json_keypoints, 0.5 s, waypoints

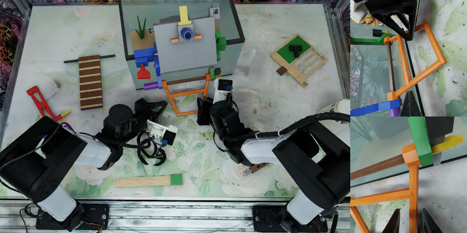R 350 -74 31, 79 33 -51, 13 -91 -39, 31. L 325 54 59, 67 -67 -33, -31 14 -94, 0. Camera -1 3 844, 34 2 -94, 1 -100 -2
{"right": {"points": [255.3, -113.9, 92.1, 347.2, -50.8, 40.7, 353.6, -97.2, 20.6]}, "left": {"points": [245.0, 134.7, 98.5, 321.8, 55.6, 50.1, 328.1, 52.7, 68.9]}}

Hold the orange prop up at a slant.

{"right": {"points": [254.5, -113.5, 90.9, 346.3, -50.8, 39.2, 352.8, -96.6, 19.6]}, "left": {"points": [244.9, 134.8, 98.5, 321.9, 55.8, 50.1, 328.2, 53.0, 68.9]}}
